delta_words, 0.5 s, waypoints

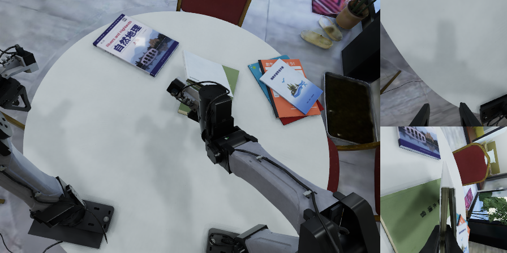R 124 559 365, 0 46 89, 43 -80 41, 8. L -362 606 306, 24 97 -5, 87 -24 -43, 39. Camera 717, 13 90 41, 99 -15 0

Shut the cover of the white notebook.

R right 20 down 56 away 10 tipaway 8 cw 6 tipright 20 close 8 L down 1 near 1 tipaway 0 open 1
